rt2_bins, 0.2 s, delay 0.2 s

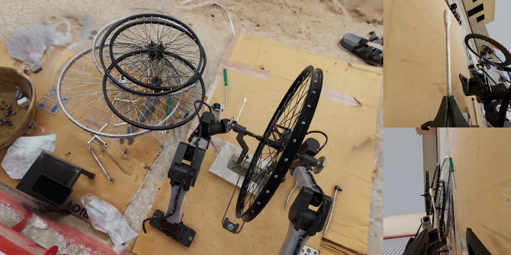R 617 -16 86, 48 86 -14, -5 -13 -99, 47. L 547 170 99, 75 -60 -26, -8 -48 88, 6. Camera 52 143 1040, 36 19 -91, 47 -88 0

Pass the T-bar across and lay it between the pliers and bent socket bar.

0 129 133 128 132 129 129 124 134 109 127 105 134 122 255
